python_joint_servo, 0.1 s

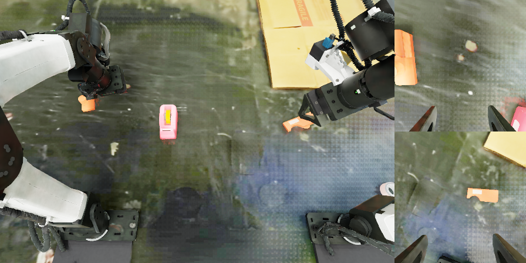R joints 26 71 69 -70 1 1, 232 -200 198, 30 13 -95, 42 -91 1, 78. L joints 0 94 63 -41 -2 -13, 357 316 85, 32 4 -95, 22 -97 4, 62. Camera -30 61 595, 45 1 -89, 1 -100 0
right.servo_j([0.447, 1.235, 1.210, -1.218, 0.012, 0.011])
right.gripper.move(0.078)
left.servo_j([-0.001, 1.645, 1.107, -0.712, -0.035, -0.228])
left.gripper.move(0.062)

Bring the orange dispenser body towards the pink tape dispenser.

left.servo_j([0.186, 1.677, 1.104, -0.535, 0.001, -0.029])
left.gripper.move(0.067)
